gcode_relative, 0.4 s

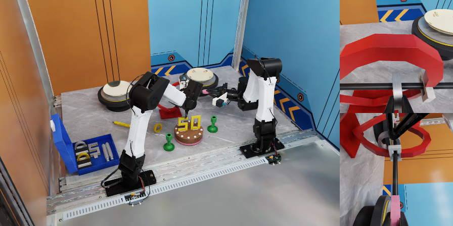R 349 -192 118, 61 79 -3, 8 -2 100, 10. L 352 -45 117, 90 -14 -42, -15 -99 1, 10. Camera -760 404 920, 75 -26 -60, -33 -94 0

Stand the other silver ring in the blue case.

T1 G91 G1 X0.0 Y0.0 Z0.0 A0.0 B0.1 C0.0 S0.0
T2 G91 G1 X8.7 Y55.8 Z3.5 A0.0 B-0.2 C0.0 S0.0
